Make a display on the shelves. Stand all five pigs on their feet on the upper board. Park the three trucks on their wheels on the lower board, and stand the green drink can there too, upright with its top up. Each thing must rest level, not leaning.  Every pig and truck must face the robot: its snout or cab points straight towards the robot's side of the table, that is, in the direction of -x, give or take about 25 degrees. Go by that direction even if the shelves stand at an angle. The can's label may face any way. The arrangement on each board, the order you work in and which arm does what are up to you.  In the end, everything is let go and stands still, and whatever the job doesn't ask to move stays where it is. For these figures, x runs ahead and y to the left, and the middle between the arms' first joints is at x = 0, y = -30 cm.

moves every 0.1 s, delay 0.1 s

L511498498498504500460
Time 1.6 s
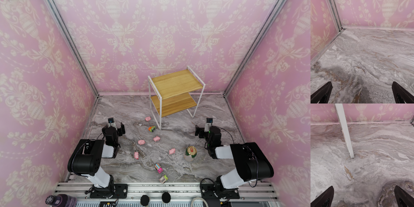C551 R582712373499542591600503499095 L425710375478532592598506521095

L522497496496508500460
L541493489494514500470
L554490484492519500490
L560493474489522501495
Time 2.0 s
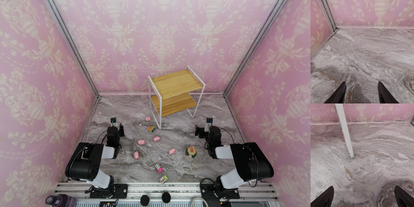C551 R582712373499542591600503499095 L432708374486534593599506513048

L560500466485523502500
L558507458483524504500
L556511453482525505500
L554513451481526506500
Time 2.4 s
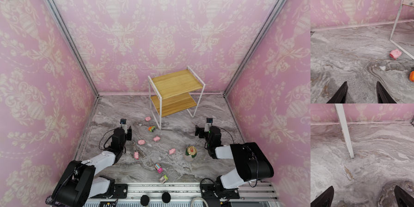C551 R582712373499542591600503499095 L452703364509541591599506487046

L553513450481527507500
L555511453482529508500
L557508456483530508500
L559507461484530508500
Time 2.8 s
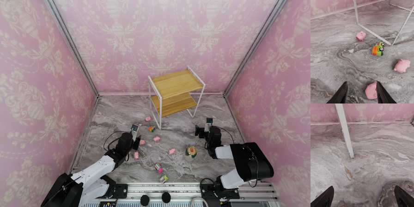C551 R582712373499542591600503499095 L470705349532556577591506458046

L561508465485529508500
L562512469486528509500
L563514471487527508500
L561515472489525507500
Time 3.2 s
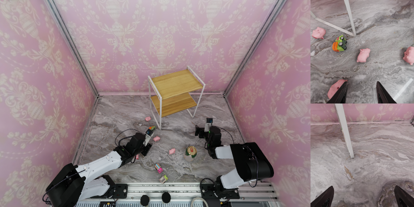C551 R582712373499542591600503499095 L490709339547569555573504432046

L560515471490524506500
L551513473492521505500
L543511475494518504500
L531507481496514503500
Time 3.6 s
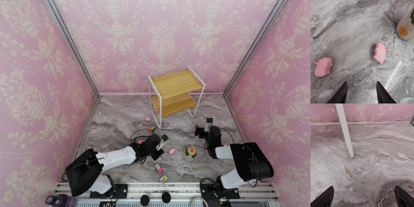C551 R582712373499542591600503499095 L506714331552577537557500418046

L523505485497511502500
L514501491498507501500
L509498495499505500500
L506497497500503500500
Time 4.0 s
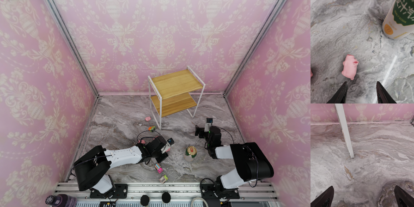C551 R582712373499542591600503499095 L514717326554580528548498412046

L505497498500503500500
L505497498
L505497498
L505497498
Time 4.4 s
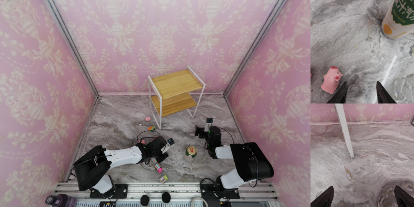C551 R582712373499542591600503499095 L514717326554580527548498412046

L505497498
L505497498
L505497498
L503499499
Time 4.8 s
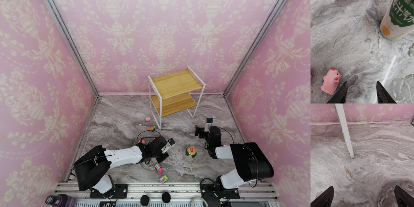C551 R582712373499542591600503499095 L515716326554580527547498412046

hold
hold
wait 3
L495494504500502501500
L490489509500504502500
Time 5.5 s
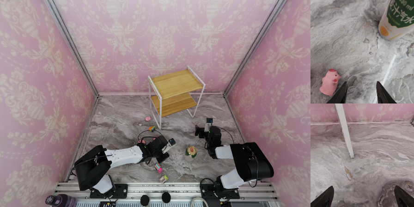C551 R582712373499542591600503499095 L515716325554580526545498411046

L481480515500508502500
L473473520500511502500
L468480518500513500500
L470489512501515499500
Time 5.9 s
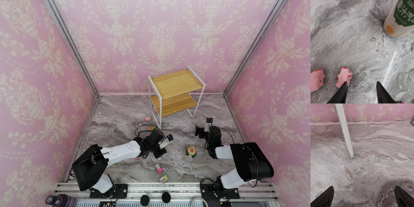C551 R582712373499542591600503499095 L510712332554581522541498409046

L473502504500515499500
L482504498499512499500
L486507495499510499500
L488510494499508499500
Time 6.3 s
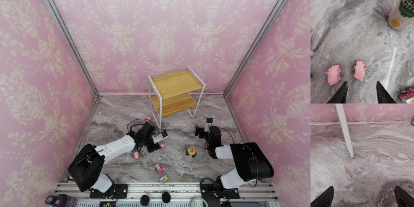C551 R582712373499542591600503499095 L503710336557580517531499405046

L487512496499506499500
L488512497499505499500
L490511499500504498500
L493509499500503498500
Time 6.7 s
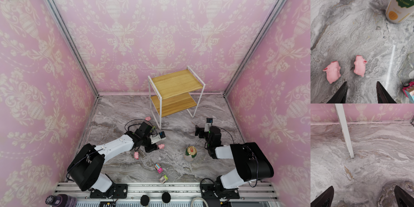C551 R582712373499542591600503499095 L500712336558580514525498403046

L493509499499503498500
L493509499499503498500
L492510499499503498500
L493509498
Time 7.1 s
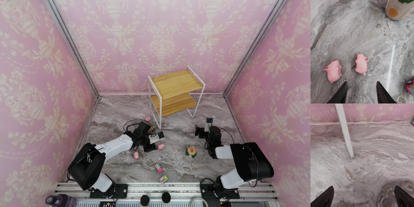C551 R582712373499542591600503499095 L499713337559579513523499403046

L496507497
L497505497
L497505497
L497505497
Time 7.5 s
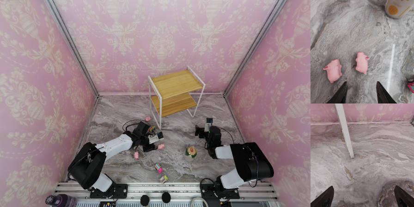C551 R582712373499542591600503499095 L498714337560579512521499402046

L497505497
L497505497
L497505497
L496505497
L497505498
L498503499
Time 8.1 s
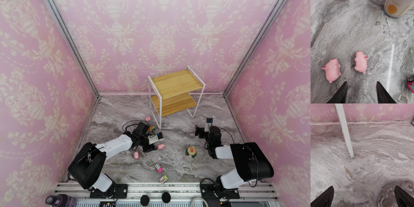C551 R582712373499542591600503499095 L498715337560579511521498402046

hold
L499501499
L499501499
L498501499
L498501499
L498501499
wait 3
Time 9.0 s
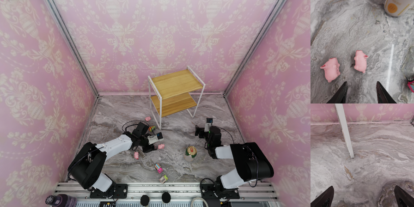C551 R582712373499542591600503499095 L497716336561579511521497402046

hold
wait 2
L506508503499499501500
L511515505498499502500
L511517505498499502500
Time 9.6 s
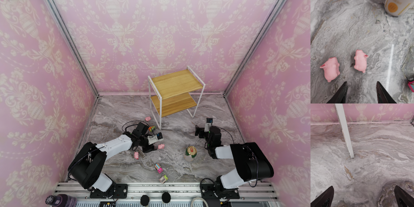C551 R582712373499542591600503499095 L497717337560579510521497402046

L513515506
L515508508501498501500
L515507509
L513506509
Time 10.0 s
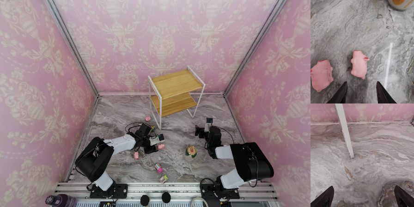C551 R582712373499542591600503499095 L500723336559580507520494402046

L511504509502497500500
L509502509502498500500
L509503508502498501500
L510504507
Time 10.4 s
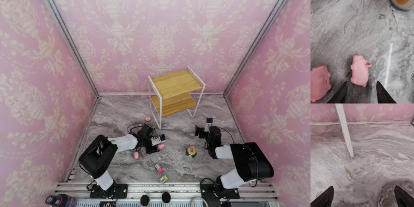C551 R582712373499542591600503499095 L501725337559580507521494402046

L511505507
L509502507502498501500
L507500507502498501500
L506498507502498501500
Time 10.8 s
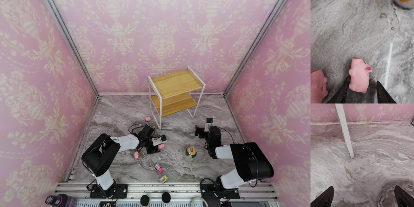C551 R582712373499542591600503499095 L503727337559581507520493402046

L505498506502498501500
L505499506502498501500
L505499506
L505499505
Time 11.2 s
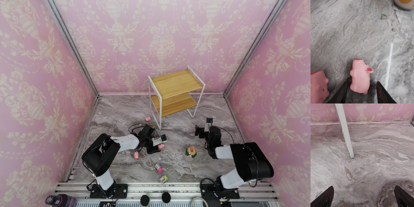C551 R582712373499542591600503499095 L503727338559580508520494402046

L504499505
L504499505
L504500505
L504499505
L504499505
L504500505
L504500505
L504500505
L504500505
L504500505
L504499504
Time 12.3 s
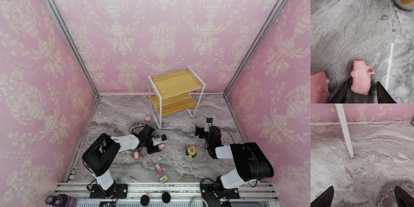C551 R582712373499542591600503499095 L503727338559580508521495402046

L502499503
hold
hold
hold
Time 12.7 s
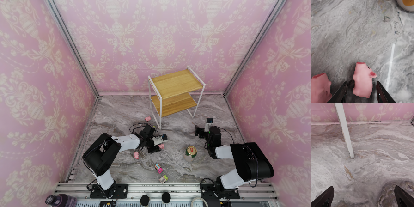C551 R582712373499542591600503499095 L504727339558581509522496403046

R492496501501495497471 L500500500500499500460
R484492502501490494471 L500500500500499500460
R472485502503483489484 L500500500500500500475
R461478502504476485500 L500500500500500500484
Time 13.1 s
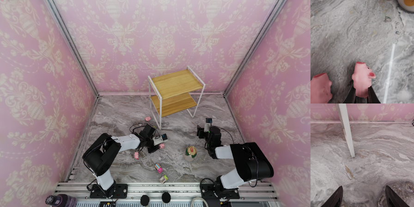C551 R580712373497543590600500503067 L504727339558581510523496403016

R452469501507471482500 L500500499500500500484
R450467499509469480500 L500500499500500500484
R449469494510468479500 L496491499
R449472491510467478500 L493483498
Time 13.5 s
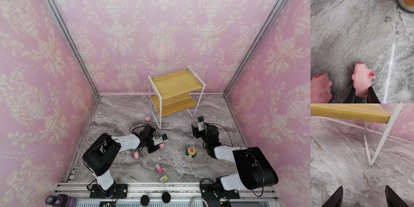C551 R569705373482539590596486525067 L504727339558581510523496403016

R450472487511467478500 L486468497
R450471484513467479500 L480454496
R451473480515467480500 L477443497498503499490
R452476478516468480500 L476442494495506499490
